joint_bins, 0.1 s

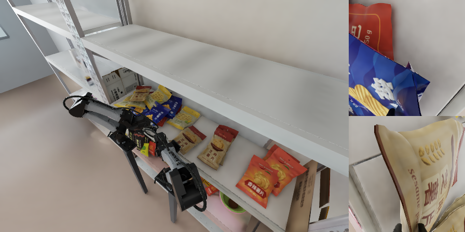R joints 63 50 16 -31 40 -27, 176 -124 53, 72 1 -69, 68 -18 71, 16. L joints -50 49 15 -34 -38 30, 185 173 41, 66 17 -73, -69 -24 -68, 18. Camera -211 -417 846, 53 45 -72, 64 -77 0

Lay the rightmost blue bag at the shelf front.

129 129 128 128 128 129 39 127 128 128 128 129 128 45
